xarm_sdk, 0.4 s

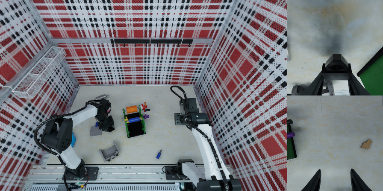R 256 -297 202, 50 1 -87, 1 -100 0, 50. L 268 160 44, -11 -26 -96, 47 -86 18, 40. Camera -124 -71 879, 65 0 -76, 0 -100 0
right.set_servo_cartesian([255.9, -297.5, 202.1, 180.0, -29.7, 0.7])
right.set_gripper_position(454)
left.set_servo_cartesian([268.0, 160.3, 44.4, 169.3, 12.5, 26.2])
left.set_gripper_position(360)

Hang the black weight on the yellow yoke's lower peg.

right.set_servo_cartesian([255.8, -297.5, 202.1, 180.0, -29.7, 0.7])
right.set_gripper_position(464)
left.set_servo_cartesian([284.7, 156.7, 59.0, 160.6, -3.0, 6.7])
left.set_gripper_position(0)
